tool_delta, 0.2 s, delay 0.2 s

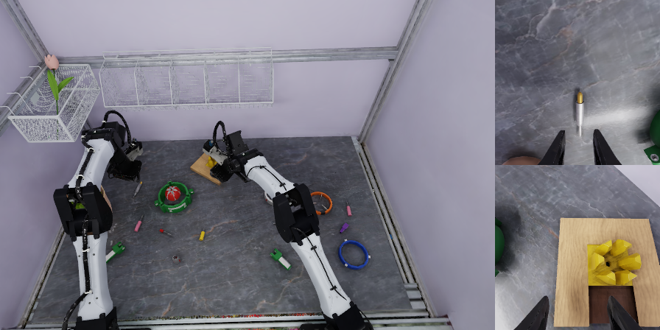R -120 835 655, -57 73 38, 54 -1 84, 57. L -422 829 607, 2 99 13, 98 0 -19, 28. Camera 888, 0 78 63, 100 1 0

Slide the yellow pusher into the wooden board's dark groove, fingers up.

R479493518501493501501 L500500500500500500501
